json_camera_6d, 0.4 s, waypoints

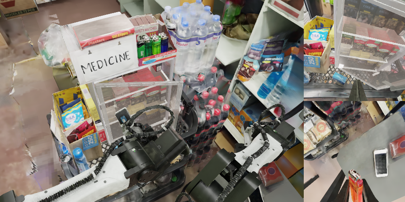R 319 203 828, -3 34 94, 99 11 0, 19. L -60 83 690, -32 -41 85, 86 -49 9, 0. Camera 855, 1 -64 -77
{"right": {"position": [0.319, 0.203, 0.828], "rotation": [0.105, -0.933, 0.343, 0.994, 0.110, -0.004], "gripper": 0.019}, "left": {"position": [-0.060, 0.083, 0.690], "rotation": [-0.384, -0.767, -0.513, 0.865, -0.494, 0.092], "gripper": 0.000}}

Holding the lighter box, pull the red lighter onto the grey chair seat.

{"right": {"position": [0.347, 0.250, 0.848], "rotation": [0.222, -0.886, 0.407, 0.975, 0.193, -0.111], "gripper": 0.016}, "left": {"position": [-0.079, 0.086, 0.694], "rotation": [-0.307, -0.743, -0.595, 0.878, -0.462, 0.124], "gripper": 0.000}}
